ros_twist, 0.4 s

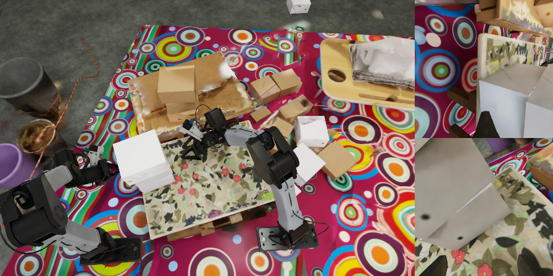R 340 41 63, -19 89 -41, 85 -5 -52, 67. L 292 297 48, 39 -69 -61, 15 -61 78, 0. Camera -45 -33 933, 45 -2 -89, -7 -100 -1

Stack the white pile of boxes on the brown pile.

right_twist: {linear: {x: -0.031, y: 0.053, z: -0.029}, angular: {x: 0.24, y: -0.41, z: 0.30}}
right_gripper: {position: 0.068}
left_twist: {linear: {x: -0.052, y: -0.069, z: -0.017}, angular: {x: -0.09, y: -0.04, z: 0.09}}
left_gripper: {position: 0.000}
